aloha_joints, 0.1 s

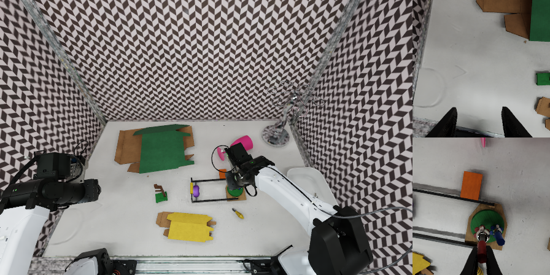R joints 27 85 62 -47 5 11, 295 -169 105, 32 8 -94, 26 -97 1, 11. L joints 11 57 63 -71 -1 -1, 212 350 197, 39 9 -92, 21 -98 0, 51. Camera -42 -53 797, 64 0 -77, 0 -100 -1
[0.191, 0.993, 1.092, -1.237, -0.014, -0.014, 0.56, 0.474, 1.480, 1.080, -0.826, 0.080, 0.199, 0.12]

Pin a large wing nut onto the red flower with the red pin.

[0.191, 0.993, 1.092, -1.237, -0.014, -0.014, 0.55, 0.471, 1.502, 1.044, -0.825, 0.070, 0.200, 0.00]
